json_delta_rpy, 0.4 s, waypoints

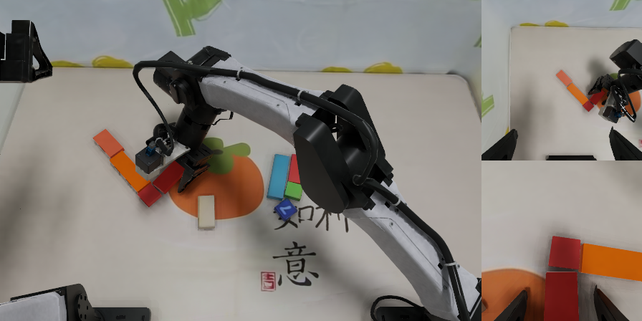R 269 176 18, -47 46 -75, 62 78 9, 65. L 275 319 310, 43 -3 -90, -2 -100 2, 92. Camera -3 45 619, 45 -1 -89, 0 -100 2

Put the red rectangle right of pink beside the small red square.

{"right": {"position": {"x": -2.2, "y": -12.3, "z": 63.5}, "rotation": {"roll": 1.7, "pitch": -2.1, "yaw": 0.0}, "grip": 0.72}, "left": {"position": {"x": 0.2, "y": -0.1, "z": 0.3}, "rotation": {"roll": 0.0, "pitch": -0.1, "yaw": 0.0}}}
